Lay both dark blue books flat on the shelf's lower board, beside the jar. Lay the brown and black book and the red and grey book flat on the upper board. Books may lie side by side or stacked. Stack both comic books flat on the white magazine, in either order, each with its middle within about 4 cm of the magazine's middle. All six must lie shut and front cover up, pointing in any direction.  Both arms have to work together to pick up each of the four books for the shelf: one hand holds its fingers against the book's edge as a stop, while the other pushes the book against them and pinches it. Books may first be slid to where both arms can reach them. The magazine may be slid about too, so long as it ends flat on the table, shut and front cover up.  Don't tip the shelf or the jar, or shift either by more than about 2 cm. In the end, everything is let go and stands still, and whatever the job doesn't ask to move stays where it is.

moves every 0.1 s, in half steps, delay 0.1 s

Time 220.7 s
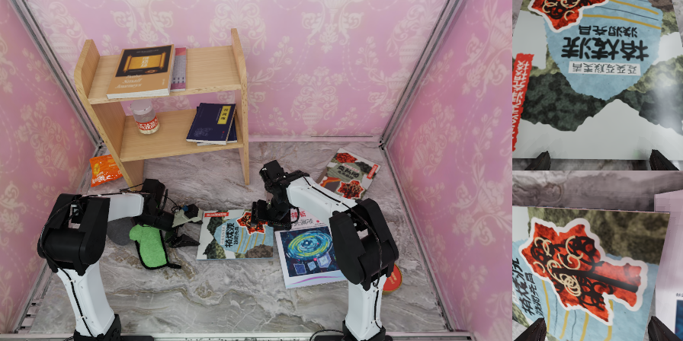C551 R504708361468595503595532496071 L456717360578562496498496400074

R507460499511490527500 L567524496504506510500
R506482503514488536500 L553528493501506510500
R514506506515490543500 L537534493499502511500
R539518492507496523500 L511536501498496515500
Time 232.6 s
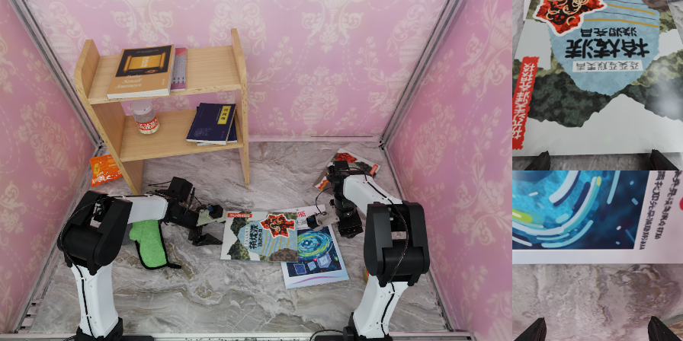C551 R569712363526597503487500599071 L473718361579561494492500400074

L584514500495492510500
L556516503495492510500
L555514504495490510500
L558514504497490508500
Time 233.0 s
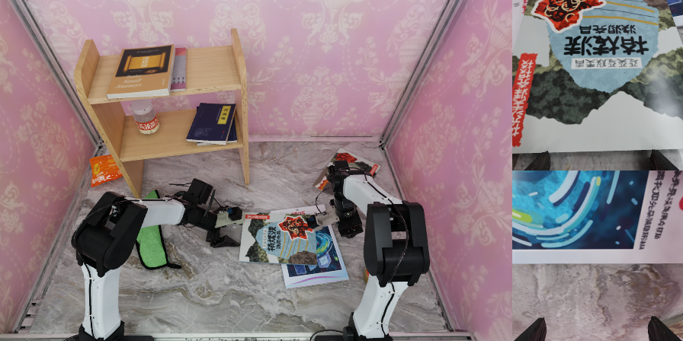C551 R569712363526597503487500599071 L486718360579561493491500400074

L547514504497492508500
L558512502498494507500
L562512500498494507500
L549512504498494507500
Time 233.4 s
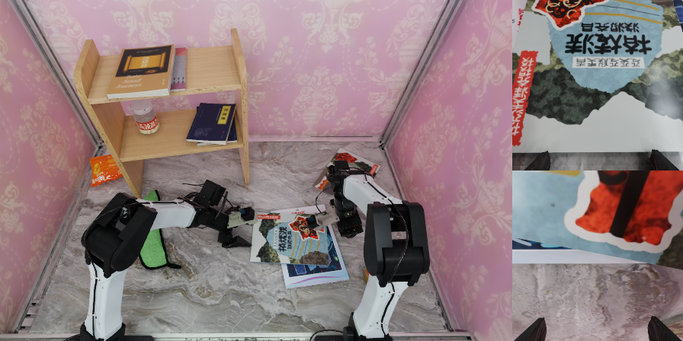C551 R569712363526597503487500599071 L495718359579561493492500400074

L541512501500496506500
L531512502500496506500
L510510505497496508500
L490508507495496510500
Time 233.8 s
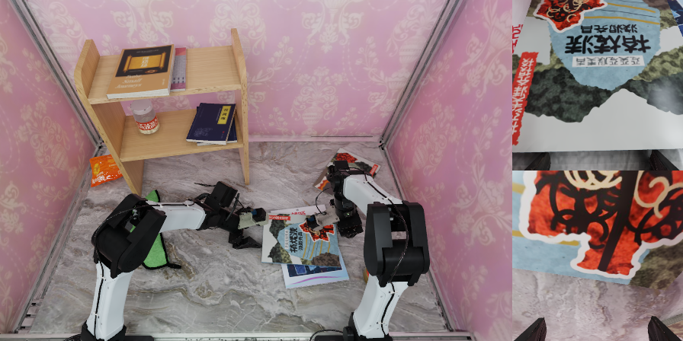C551 R569712363526597503487500599071 L502718359579561493492500400074

L474460510498496507500
L468412513501494501500
L468418513497490503500
L474430513496488501500
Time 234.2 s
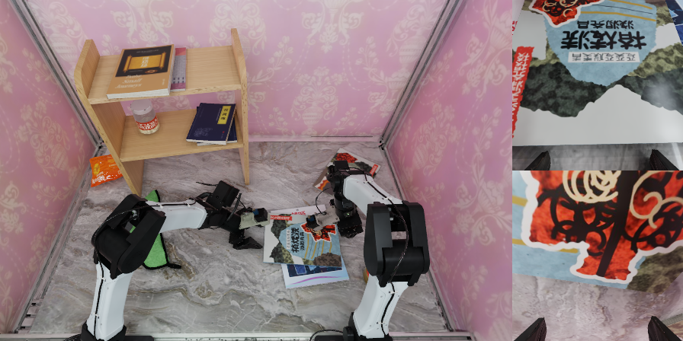C551 R569712363526597503487500599071 L501717357576564492492496400074

L482446519496486498500
L485456519496484498500
L490452522500486494500
L492446524505490493500
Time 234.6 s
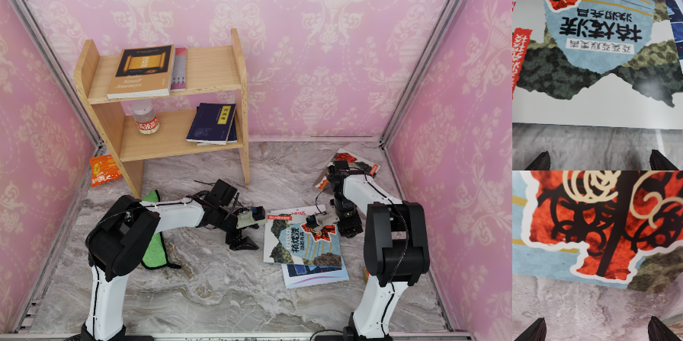C551 R569712363526597503487500599071 L499717356573567491498489401074

L496444525509492492500
L496444525510494491500
L496444525510494491500
L496444525510496491500
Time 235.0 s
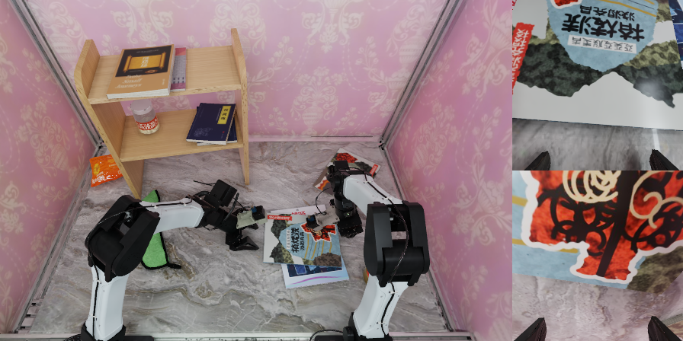C551 R569712363526597503487500599071 L498717356573568491500487401074

L499448523510498491500
L502458517509500492500
L505474509506502495500
L507486505
